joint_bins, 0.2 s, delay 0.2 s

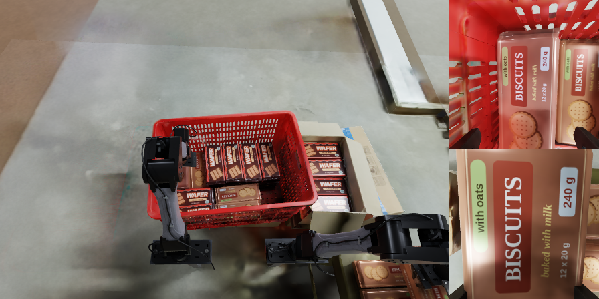R joints -98 113 86 -58 17 77, -99 -577 609, -28 -3 -96, -7 100 -1, 72. L joints 2 121 59 -9 -12 -1, 393 252 470, 29 22 -93, 10 -98 -20, 91. Camera -104 46 1480, 48 0 -88, -1 -100 0

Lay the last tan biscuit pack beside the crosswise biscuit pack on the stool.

128 129 130 126 128 128 186 128 128 128 128 128 128 255
